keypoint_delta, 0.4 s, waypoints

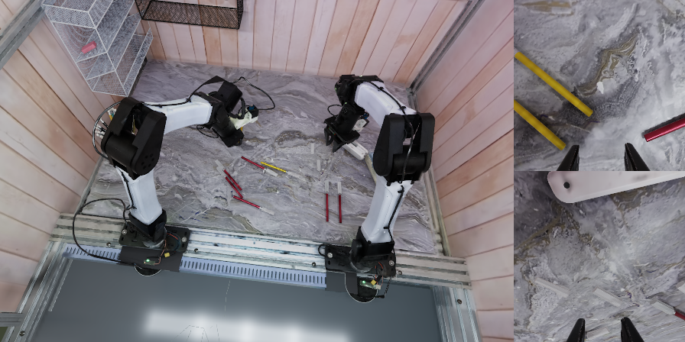R 270 773 513, -11 99 -13, 52 -5 -85, 24. L -54 795 549, 28 94 21, 56 2 -83, 34. Camera 850, 2 88 47, 100 -2 0

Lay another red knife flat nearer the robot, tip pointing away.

R507476491499499523489503508 L527486497474506449513507474
